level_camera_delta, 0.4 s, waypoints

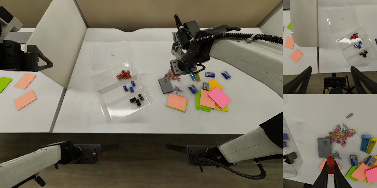R 171 438 313, -8 97 23, 97 3 24, 12. L -340 257 222, 3 89 46, 100 -1 -4, 94. Camera 554, -1 91 41, 100 1 0

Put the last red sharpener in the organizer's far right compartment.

R330495523516470512488 L500500500500500500500
